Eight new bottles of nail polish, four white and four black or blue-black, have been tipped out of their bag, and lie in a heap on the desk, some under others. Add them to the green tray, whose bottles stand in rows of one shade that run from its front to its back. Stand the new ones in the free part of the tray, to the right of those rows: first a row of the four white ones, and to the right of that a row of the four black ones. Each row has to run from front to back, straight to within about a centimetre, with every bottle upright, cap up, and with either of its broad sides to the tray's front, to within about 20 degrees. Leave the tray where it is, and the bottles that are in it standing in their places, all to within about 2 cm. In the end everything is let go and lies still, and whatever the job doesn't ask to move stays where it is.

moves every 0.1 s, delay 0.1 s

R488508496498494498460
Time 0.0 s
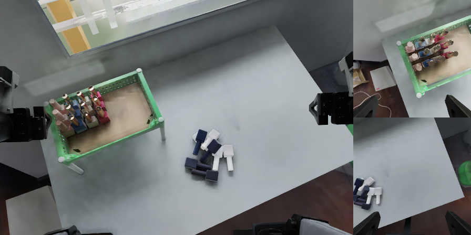C567 R593641320497589546600502503092 L416640312501588548600497504092

R477516493496489495460
R467523489494485493460
R466520487496483491471
R476512489499487492481
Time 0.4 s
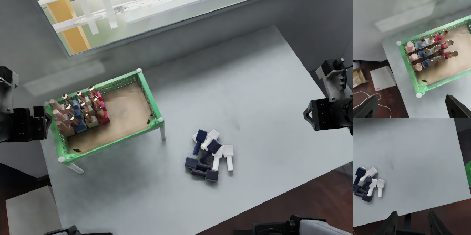C567 R584649317494593537599501515036 L416640312501588548600497504092

R478511490500488491495
R477514491500487491500
R478513491500488492500
R477514491499488492500
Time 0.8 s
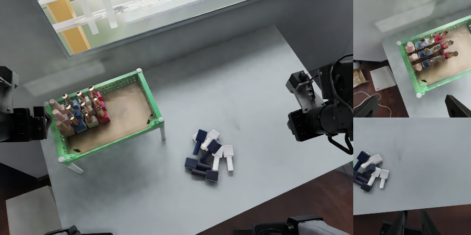C567 R574655314494595531595495532024 L416640312501588548600497504092

R476514491499487492500
R478514492499488493500
R477517491498489493500
R476520492498488492500
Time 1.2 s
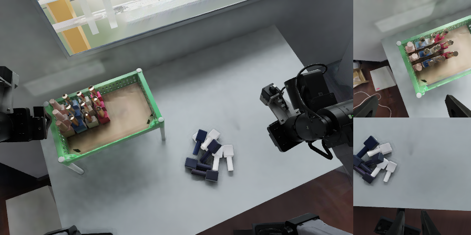C567 R564661309496597525587490549024 L416640312501588548600497504092

R477519493498489493500
R476522493497489492500
R474523493496489492500
R476521493497489493500
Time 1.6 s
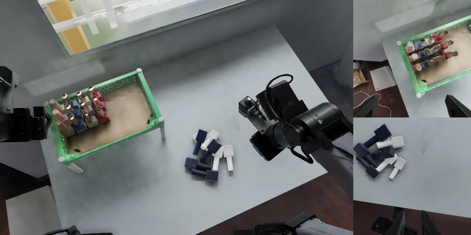C567 R556667306498598521578488561024 L416640312501588548600497504092

R475523492496489492500
R475523492497488492500
R476521492497489492500
R475523491496488492500
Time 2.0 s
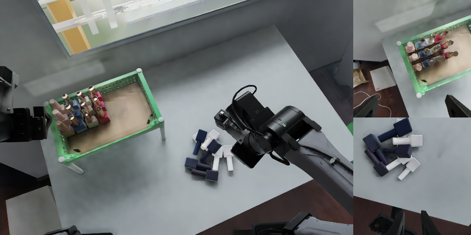C567 R546674303502599516566487574024 L416640312501588548600497504092

R474524491496487491500
R476522492497487492500
R475523491497486492500
R474523492497486492500
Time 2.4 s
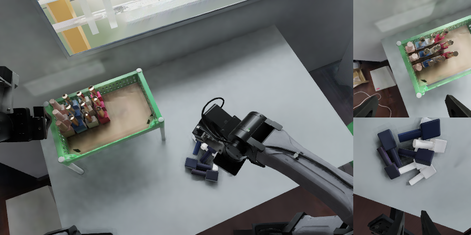C567 R536683299507599510553488584024 L416640312501588548600497504092

R476522493497486492500
R475522494497486493500
R476516497498487494500
R476513498499487495500
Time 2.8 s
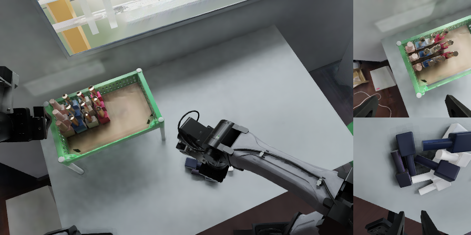C567 R529692295513599506541489590024 L416640312501588548600497504092

R479511499499488496500
R487506500500492497500
R490504502500493497500
R491503502500494497500
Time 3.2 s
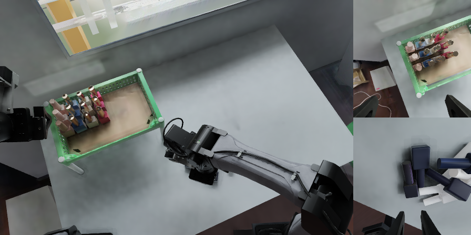C567 R524696294516599505532491594024 L416640312501588548600497504092

R490505502500494497500
R491505501500494497500
R492504501500494497500
R492503501500494497500
